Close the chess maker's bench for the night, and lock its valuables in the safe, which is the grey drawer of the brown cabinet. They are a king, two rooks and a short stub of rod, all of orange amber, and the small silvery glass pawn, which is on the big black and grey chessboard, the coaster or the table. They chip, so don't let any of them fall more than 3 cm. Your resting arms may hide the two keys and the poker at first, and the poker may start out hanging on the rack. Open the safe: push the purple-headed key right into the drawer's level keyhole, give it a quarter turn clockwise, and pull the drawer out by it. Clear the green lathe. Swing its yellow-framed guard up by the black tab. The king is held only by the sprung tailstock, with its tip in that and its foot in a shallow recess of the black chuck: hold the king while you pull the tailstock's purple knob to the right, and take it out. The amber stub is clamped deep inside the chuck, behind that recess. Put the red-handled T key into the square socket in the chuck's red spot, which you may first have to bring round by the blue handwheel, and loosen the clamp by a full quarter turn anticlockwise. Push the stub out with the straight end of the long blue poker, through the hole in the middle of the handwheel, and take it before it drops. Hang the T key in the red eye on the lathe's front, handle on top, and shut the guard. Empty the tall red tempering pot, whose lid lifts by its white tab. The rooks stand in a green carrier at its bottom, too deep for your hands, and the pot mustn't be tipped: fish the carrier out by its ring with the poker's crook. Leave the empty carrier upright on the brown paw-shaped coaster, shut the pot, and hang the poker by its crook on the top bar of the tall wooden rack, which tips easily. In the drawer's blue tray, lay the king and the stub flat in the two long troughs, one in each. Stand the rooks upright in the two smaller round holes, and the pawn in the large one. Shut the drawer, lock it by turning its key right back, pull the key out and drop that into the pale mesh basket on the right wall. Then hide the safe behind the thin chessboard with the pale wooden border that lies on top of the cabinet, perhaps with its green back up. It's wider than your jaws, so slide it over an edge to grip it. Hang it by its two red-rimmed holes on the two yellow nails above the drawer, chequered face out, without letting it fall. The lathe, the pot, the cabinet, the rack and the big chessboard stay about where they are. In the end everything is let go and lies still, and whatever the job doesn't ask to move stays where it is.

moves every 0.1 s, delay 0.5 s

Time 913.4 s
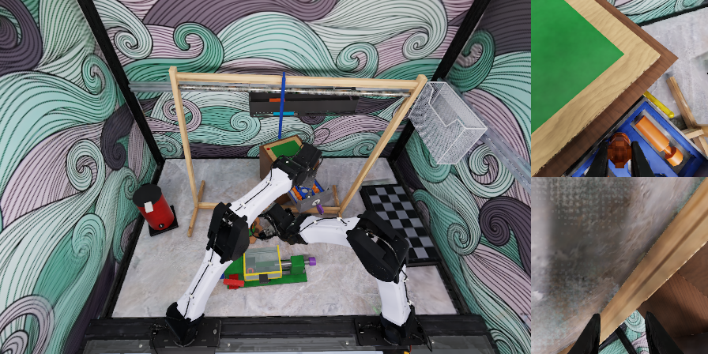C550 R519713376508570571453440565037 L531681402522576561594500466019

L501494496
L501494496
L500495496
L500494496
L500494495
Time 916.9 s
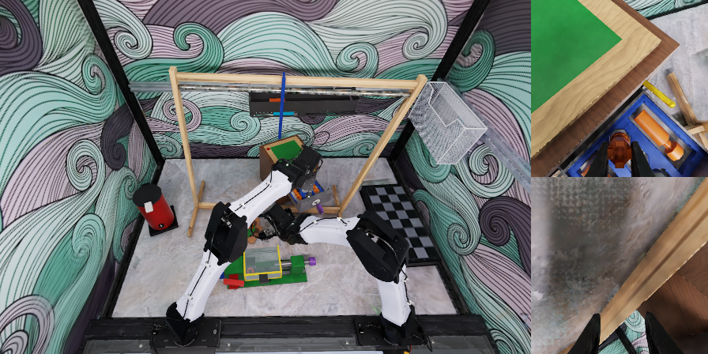C550 R519713376508570571453440565037 L531683400522576561594500466019

L500508501
L500508500
L500508500
L499507499
L499504500
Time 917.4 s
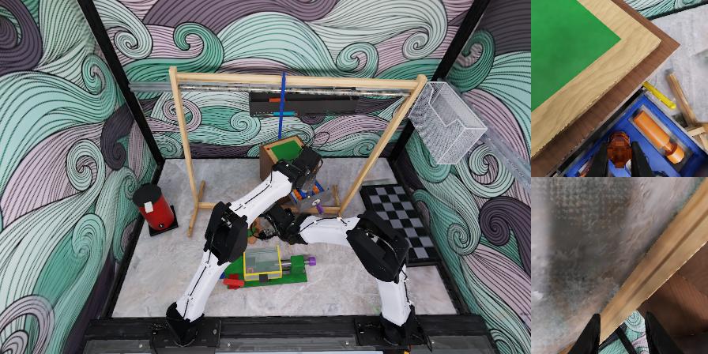C550 R519713376508570571453440565037 L531683401522576561594500466019

L499503499
L499503499
L500503499
L499503499
L499503499
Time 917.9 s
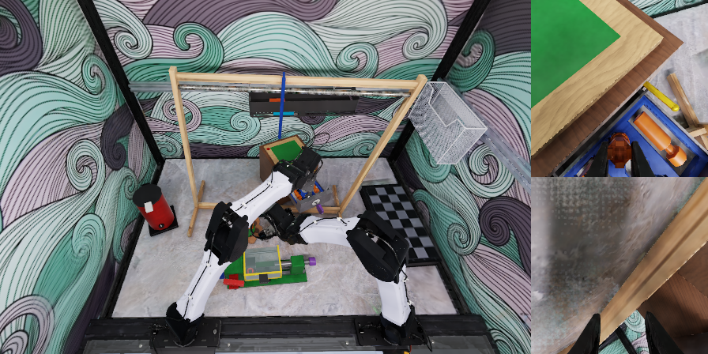C550 R519713376508570571453440565037 L531684401522576561594500466019

L499503500
L500503499
L500503498
L500503498
L499503499
L499503498
L499504496
L499504496
L499503496
L500502496
L501496498
L501496498
L501496498
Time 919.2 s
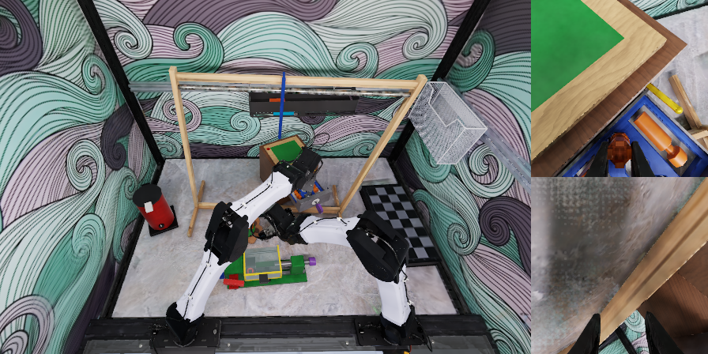C550 R519713376508570571453440565037 L531684401521575562594501467019

L501496498
L500496498
L500496499
L500496499
L500496499
L500496499
L500496499
L500496499
L500496499
L500496499
L500496500
L500496500
L500496500
L500497501
L499497501
L499497501501500500514
L500497501501500500511
